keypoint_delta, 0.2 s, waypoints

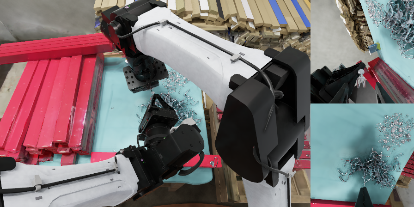R -16 446 301, 11 98 17, 95 -15 29, 1. L -5 437 240, -11 25 96, -38 88 -27, 42. Camera 569, 0 88 48, 100 0 0

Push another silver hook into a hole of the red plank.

R499502499505498504497499502 L502503509507485506496514496
